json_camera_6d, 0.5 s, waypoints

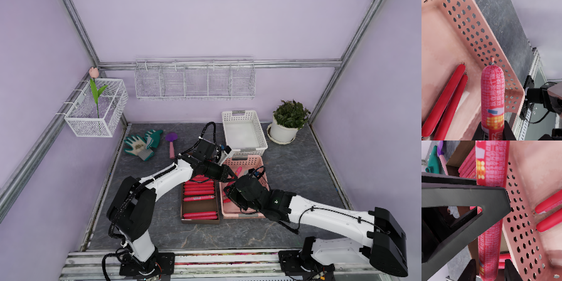R 68 203 775, -52 2 86, 65 66 37, 28. L 96 156 807, 84 37 41, 46 -7 -88, 16. Camera 870, 0 -64 -77
{"right": {"position": [0.068, 0.203, 0.775], "rotation": [0.557, -0.751, 0.355, 0.651, 0.660, 0.374], "gripper": 0.028}, "left": {"position": [0.096, 0.156, 0.807], "rotation": [0.297, -0.926, 0.233, 0.463, -0.074, -0.883], "gripper": 0.016}}

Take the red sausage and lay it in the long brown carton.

{"right": {"position": [0.097, 0.213, 0.754], "rotation": [0.123, -0.949, 0.291, 0.776, 0.275, 0.568], "gripper": 0.027}, "left": {"position": [0.013, 0.214, 0.804], "rotation": [0.613, -0.789, 0.034, 0.421, 0.290, -0.860], "gripper": 0.010}}
